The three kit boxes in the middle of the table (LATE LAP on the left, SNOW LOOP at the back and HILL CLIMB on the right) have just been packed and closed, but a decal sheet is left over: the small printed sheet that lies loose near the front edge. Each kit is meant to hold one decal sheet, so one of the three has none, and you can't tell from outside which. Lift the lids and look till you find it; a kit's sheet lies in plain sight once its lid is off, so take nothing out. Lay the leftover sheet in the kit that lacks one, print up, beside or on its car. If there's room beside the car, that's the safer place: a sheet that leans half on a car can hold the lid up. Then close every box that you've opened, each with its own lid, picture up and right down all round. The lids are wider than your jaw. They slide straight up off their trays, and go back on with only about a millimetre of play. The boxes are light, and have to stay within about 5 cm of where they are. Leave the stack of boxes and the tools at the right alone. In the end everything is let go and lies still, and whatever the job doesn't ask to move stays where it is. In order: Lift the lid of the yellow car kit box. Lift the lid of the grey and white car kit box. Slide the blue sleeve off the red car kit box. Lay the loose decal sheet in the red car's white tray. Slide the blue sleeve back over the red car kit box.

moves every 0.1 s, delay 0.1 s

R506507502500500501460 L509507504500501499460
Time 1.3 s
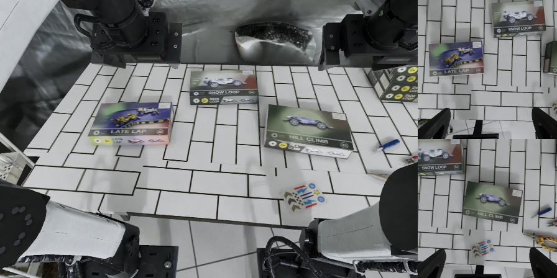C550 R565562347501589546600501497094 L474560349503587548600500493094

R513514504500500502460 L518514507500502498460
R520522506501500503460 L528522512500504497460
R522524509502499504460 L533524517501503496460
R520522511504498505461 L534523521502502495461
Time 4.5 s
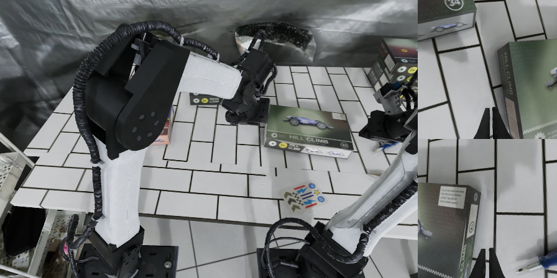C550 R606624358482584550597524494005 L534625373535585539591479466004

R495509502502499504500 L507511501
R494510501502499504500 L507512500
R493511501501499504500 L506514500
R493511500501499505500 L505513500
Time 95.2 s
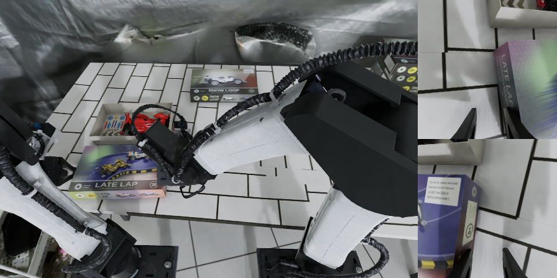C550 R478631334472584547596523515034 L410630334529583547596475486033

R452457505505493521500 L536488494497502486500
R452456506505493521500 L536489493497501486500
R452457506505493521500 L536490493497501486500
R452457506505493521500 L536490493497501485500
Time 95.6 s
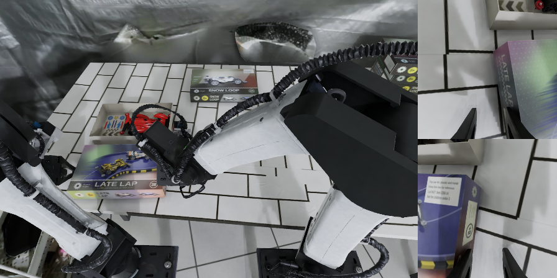C550 R478631334472584547596523515034 L410629335528583548596476486033

R452457506505493521500 L536491493497501485500
R452457506505493521500 L536492493496501485500
R453457506505493521500 L536492493496501485500
R452457506505493521500 L536492493496501485500
R452457506505493521500 L536492493496501485500
R452457506505493521500 L536492493496501485500
R458440505505493522500 L530482491497501484500
R458440505505493522500 L530482491497501484500
R458441505505493522500 L530482492497501484500
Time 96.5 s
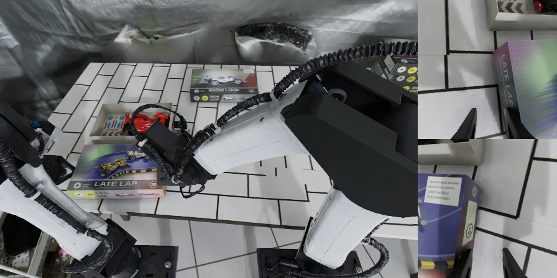C550 R478630334472584547596524515034 L410628335528583548596476486033

R463431503506493521500 L525474491498501483500
R465437503505493520500 L526476491498502483500
R467422503506492518500 L525460493500501484500
R468433502505492516500 L527467494499502485500
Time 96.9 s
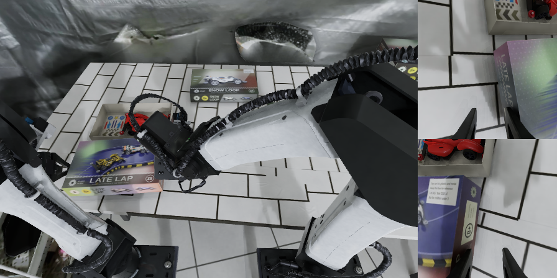C550 R477622335468581549595527516034 L409624334530582549595474486033

R473427501505491512500 L528455497500502485500
R473436510503491508500 L534454508499502482500
R471440520501491506500 L538452519498501479500
R473452518501492507500 L540462516497501479500
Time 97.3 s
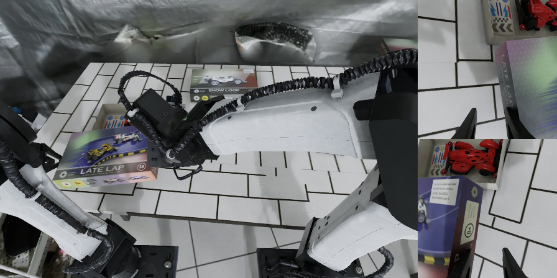C550 R475610337467580550594527519034 L407616337531581550595473485033

R473466522500492506500 L542472521498501479500
R471474523501490506500 L540480525498500480500
R467471529502490508500 L537480532500500482500
R461465537505490513500 L533484538501501482500
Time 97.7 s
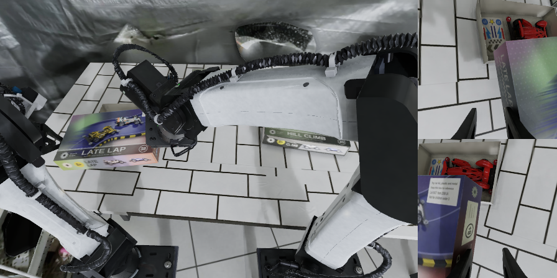C550 R477606345475583550597519517034 L409610345532580551595472483033

R456461541507489516500 L531489540501501482500
R453461540508488517500 L529493539501501482500
R453466541508487517500 L529496541501501482500
R451469541508487517500 L528498542501501483500
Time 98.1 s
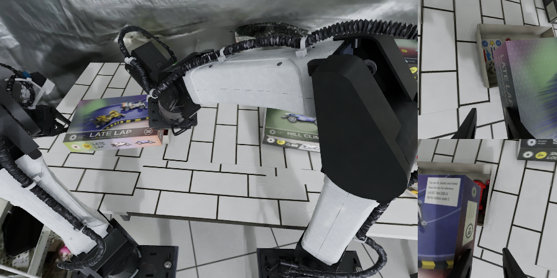C550 R477605357479583552598515516034 L409609358534577554594471482033

R450470539508487518500 L527498540501502483500
R450474536509487517500 L525501535501502484500
R451475530509488516500 L525502528502502485500
R452476526510489516500 L525502523502503485500
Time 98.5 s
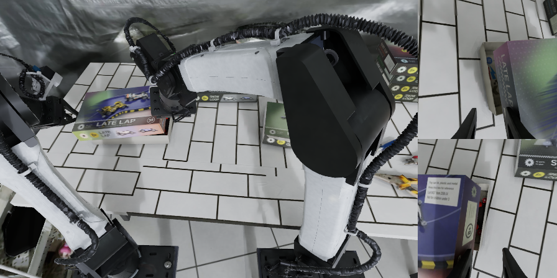C550 R476607368481582554598512516034 L409613369536575555593468483033

R453473519509489516500 L526498517502503486500
R455474513507488517500 L529497511500504487500
R456475509506488517500 L530497507499504487500
R457477507505488517500 L532500505498504487500
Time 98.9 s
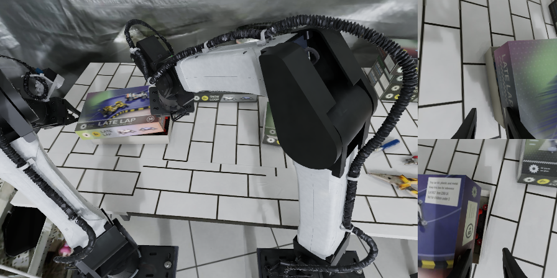C550 R475609371481581555598511517034 L407616372536575556593467484033

R457481505504488517500 L532502503497504487500
R457483503503487517500 L533504502497504487500
R458485502502487517500 L533506500496505487500
R458486501502487517500 L534507500496505487500
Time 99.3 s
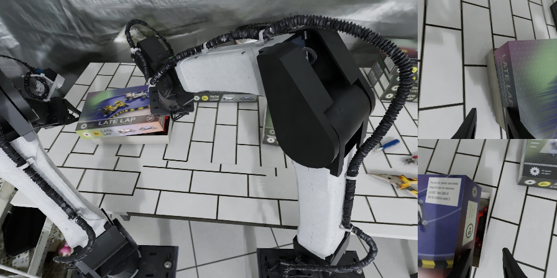C550 R475610372481581556598511518034 L407617373536574556593467484033

R458488501501488517500 L535509500495505487500
R459487501502488517500 L535506499496505487500
R459486500502488517500 L535504499496505487500
R459484500502488517500 L535503498496504487500
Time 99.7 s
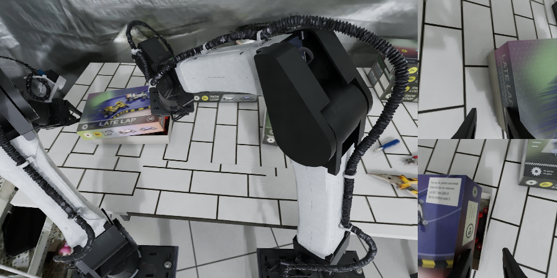C550 R475611373481581556598511518034 L407618373536574556593467484033

R458483500502488517500 L535503498496504487500
R459483499502488517500 L535503498495505487500
R458483499502488517500 L534501498496505487500
R458483499502488517500 L534501498496505487500
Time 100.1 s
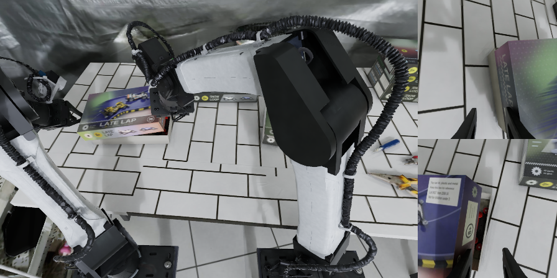C550 R475611373481581556598511518034 L407619373536574556593467485033

R459483499502488517500 L534501498496505487500
R458477500504489523500 L532491501499506493500
R457470501507489529500 L530482503503508499500
R457482502506488526500 L532492502500507496500
R456487502504487521500 L532502501497505492500
R455481501504487520500 L531504501497505491500
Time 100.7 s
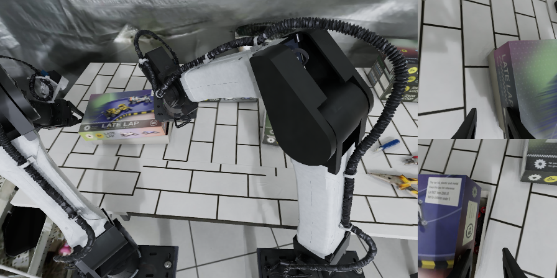C550 R475616373478580557597515517034 L407619374534575556594469483033

R455482501503487519500 L532505500497504490500
R458485501503487518500 L534508500496505490500
R460487502503487518500 L536509501496505489500
R461486503503487518500 L538508502496505489500
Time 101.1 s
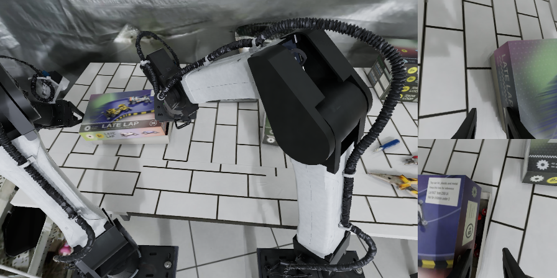C550 R475617374477579557597516517034 L407620375533575557594472483033

R462485504503487517500 L539509503496505489500
R462483505503486517500 L539509503495505489500
R462482505503486517500 L539508504495505489500
R462482505503486518500 L536504506496505490500
